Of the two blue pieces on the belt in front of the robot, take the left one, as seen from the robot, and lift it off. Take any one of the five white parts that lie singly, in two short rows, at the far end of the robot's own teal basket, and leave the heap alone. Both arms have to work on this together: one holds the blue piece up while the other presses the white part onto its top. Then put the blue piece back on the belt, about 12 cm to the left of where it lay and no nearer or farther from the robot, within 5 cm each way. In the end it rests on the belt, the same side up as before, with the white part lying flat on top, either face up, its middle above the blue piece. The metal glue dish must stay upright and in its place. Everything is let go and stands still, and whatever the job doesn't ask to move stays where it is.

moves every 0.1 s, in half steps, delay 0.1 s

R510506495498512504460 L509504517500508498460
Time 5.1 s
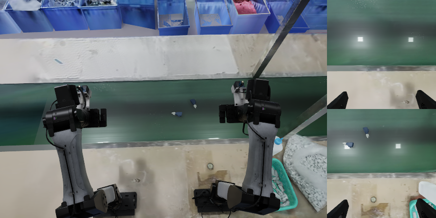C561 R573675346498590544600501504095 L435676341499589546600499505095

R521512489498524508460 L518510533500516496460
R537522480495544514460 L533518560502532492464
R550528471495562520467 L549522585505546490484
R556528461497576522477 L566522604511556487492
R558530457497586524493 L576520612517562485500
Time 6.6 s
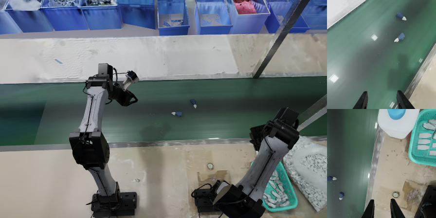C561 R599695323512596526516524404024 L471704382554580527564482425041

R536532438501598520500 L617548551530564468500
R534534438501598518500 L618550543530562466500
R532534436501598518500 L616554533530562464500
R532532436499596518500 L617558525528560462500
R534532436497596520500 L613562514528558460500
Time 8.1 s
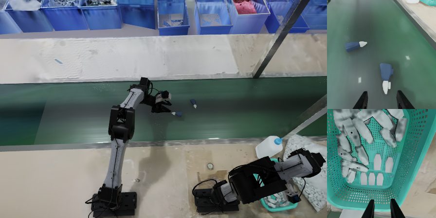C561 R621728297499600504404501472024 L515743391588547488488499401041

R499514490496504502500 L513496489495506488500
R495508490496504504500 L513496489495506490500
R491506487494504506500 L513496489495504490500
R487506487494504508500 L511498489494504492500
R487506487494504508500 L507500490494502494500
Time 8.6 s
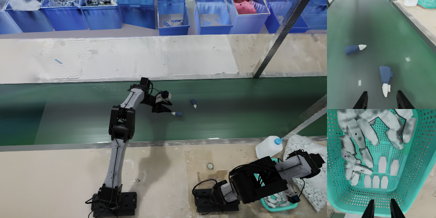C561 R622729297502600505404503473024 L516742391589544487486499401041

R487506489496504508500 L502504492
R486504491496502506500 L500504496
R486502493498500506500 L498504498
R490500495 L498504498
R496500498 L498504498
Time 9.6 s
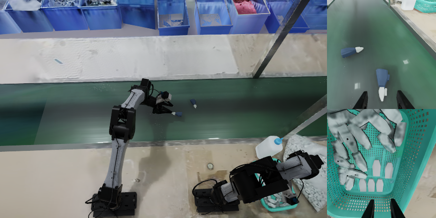C561 R621730295499600502403499474024 L517743389590541485485497401041

hold
hold
R508502492500502500500 L508506498502500502500
R517506483 L516514495
R523518477500506498500 L522528493502502504500
R527530477500508496500 L526534495504502504500
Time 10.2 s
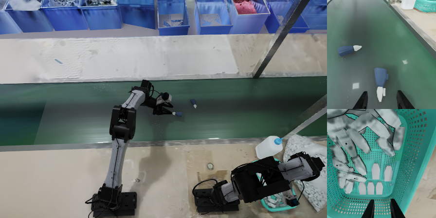C561 R621731293497600502403498476024 L518745388590541484485495401041

R527542485500504494500 L520536503506502504500
R521552491 L510548503504500504500
R518548497500500494500 L504548506502498506500
R520542501500500492500 L500544504500498506500
R522532503503500490500 L502534506
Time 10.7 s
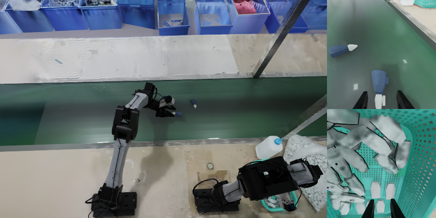C561 R622740290495600502402495479024 L521750387590541483483497401041

R520526503503500490500 L502526504
R518516503500500492500 L502520504
R516510503500500492500 L502514504
R514506503500500494500 L502512504502498504491
R510504503 L502512502502498504491
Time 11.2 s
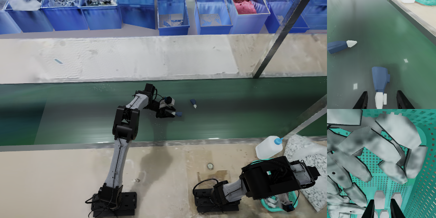C561 R624744290497600502402498479024 L521752388589542484483497401039

R508504502 L500512502500498502486
R508504502 L500508502500500502490
R506508502 L500502502500500500485
R504510500 L500502502500500498490
R504510500 L498502502500500498481
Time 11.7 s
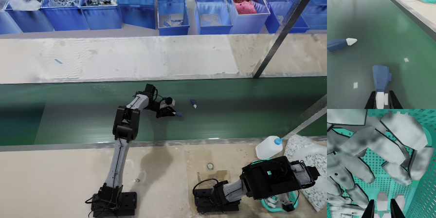C561 R624745290498600502402499479024 L521754388589543484484497401019

R504510500 L500500502500500498483
R504508500 L500500500500500498483
R502508500 L498500500500500498484
R504504500 L498500500
R504502500 L498500500
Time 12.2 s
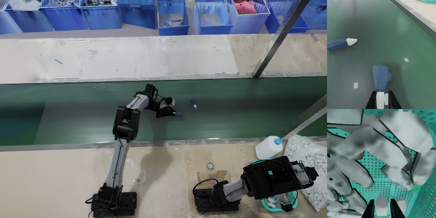C561 R624747290498600502402499479024 L521754388589542484484497401018

hold
hold
hold
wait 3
R500500500500500500477 L500492498
R500500500500500500477 L500482498
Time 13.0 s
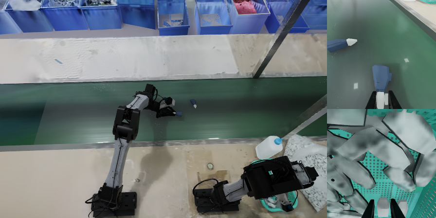C561 R625747290499600502402499479020 L521754388589542484484498401018

R500500500500500500486 L496464492
R500500500500500500486 L495446488
R502484502500500500486 L487428477498488500490
R502466502 L484410469500478502490
R502428502 L481400475504466500490
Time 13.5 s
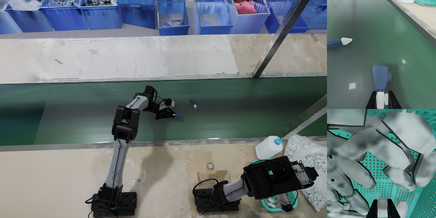C561 R624747290498600502402499479015 L520753382589542483486491401018

R506390504 L484396499514458499490
R489352515502494494490 L485406511518452499490
R461336524504488494490 L483420513516448499490
R415354545504472498490 L481428513516446499490
R388376562506460502490 L481428511516446497490
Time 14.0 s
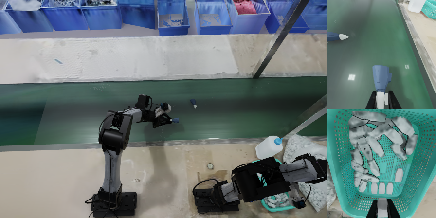C561 R626725293505600504404506474015 L515745371589545502510485402018

R378414577504448506490 L479428509516446497490
R383434586504440506490 L480428503518448495490
R394452596504436506490 L480432499520454495490
R408458601504436506490 L480436497520460495490
R418462608506438504490 L482440501520470495490
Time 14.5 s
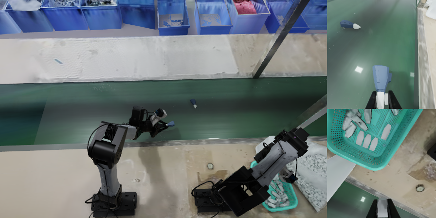C561 R605711311503600506423506437015 L509743363584548525537482409018

R424470614504440506490 L486444503520478495490
R419480618502442506490 L491448510522484495490
R417484622502444508490 L493452510520488495490
R409488619502448508490 L497452516520492495490
R403492617504450506490 L501452518520494495490
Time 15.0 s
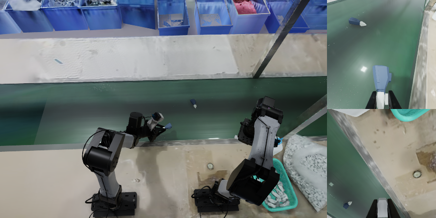C561 R589708335498600505459503409015 L506742359581547534546483413018

R392500610502452506490 L503450522520496497490
R384506606502454506490 L503452520520496497490
R376512599502456508490 L501454518518496497490
R371516591504458508490 L501454520518496497490
R362520576504458508490 L503458516516496497490
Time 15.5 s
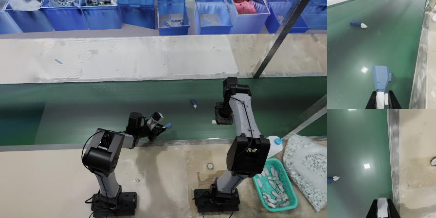C561 R566712356495600500495499400015 L506740360581546536547485413018

R354522568504458508490 L501476512512498499490
R347526552504460508490 L502492504
R343530541502460506490
R355526522502466506490 L500504498
R365522514502470506490 L500504496
